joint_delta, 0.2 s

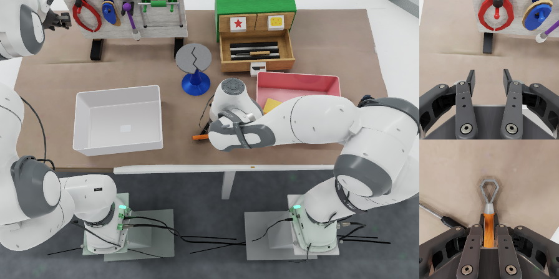R joints 21 -4 31 -146 19 148 118, 275 -20 18, -2 15 -99, -98 -18 0, 15. L joints 3 -27 1 -128 -2 131 4, 527 482 343, 49 4 -87, 8 -100 0, 44. Camera -192 -12 1110, 38 1 -92, 0 -100 -1

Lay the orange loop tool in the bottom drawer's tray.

R499497499502504491500485 L500500500500500500500499
